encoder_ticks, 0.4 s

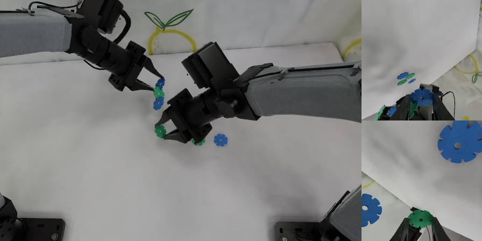R joints 43 98 50 -10 -32 93, 218 16 65, -3 69 -72, -65 -56 -51, 31. L joints -25 109 71 -29 39 -77, 330 40 85, 0 -70 -71, 70 -51 51, 31. Camera -68 -29 640, 47 1 -88, 1 -100 -1
2542,3165,2620,1936,1689,3102,31,1766,3291,2851,1721,2496,1168,31

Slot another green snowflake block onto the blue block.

2530,3161,2648,1925,1668,3086,21,1766,3291,2851,1721,2496,1168,21
